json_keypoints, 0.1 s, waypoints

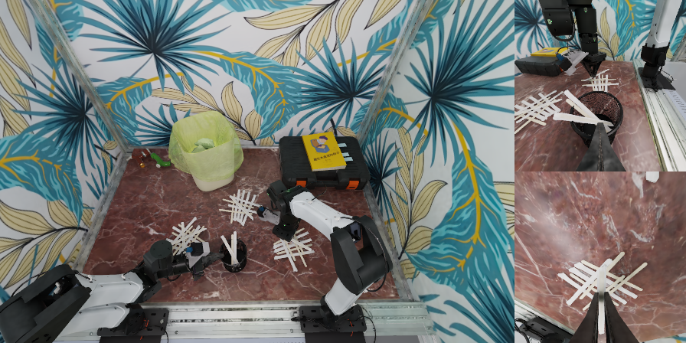R 255 -178 58, -1 -1 -100, 85 -53 0, 7. L 165 45 106, 25 -94 -21, -97 -25 -3, 0. Camera -95 -62 877, 62 -2 -79, -2 -100 1
{"right": {"points": [256.8, -176.7, 177.9, 243.9, -171.0, 58.0, 266.8, -185.4, 57.9]}, "left": {"points": [134.2, 158.2, 131.9, 154.9, 42.4, 105.9, 174.3, 47.5, 106.4]}}

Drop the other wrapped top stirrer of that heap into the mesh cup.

{"right": {"points": [255.5, -171.7, 190.4, 246.5, -168.0, 70.4, 263.4, -178.7, 70.5]}, "left": {"points": [132.7, 160.6, 124.1, 153.0, 46.0, 93.1, 172.3, 51.2, 93.2]}}
